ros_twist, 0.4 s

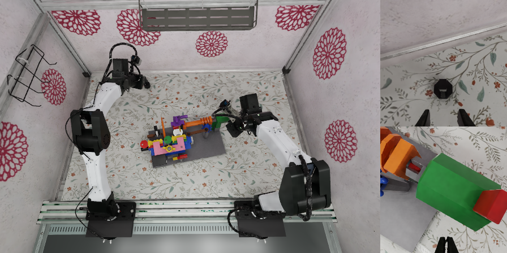R 340 -199 123, 36 31 -88, 66 -75 0, 0. L 619 228 112, 69 -21 -70, -30 -96 -1, 29. Camera -42 -35 905, 44 1 -90, -1 -100 -2

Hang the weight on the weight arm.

right_twist: {linear: {x: 0.000, y: 0.000, z: 0.000}, angular: {x: 0.00, y: 0.00, z: 0.00}}
right_gripper: {position: 0.000}
left_twist: {linear: {x: 0.031, y: -0.009, z: -0.038}, angular: {x: 0.00, y: 0.06, z: -0.05}}
left_gripper: {position: 0.028}
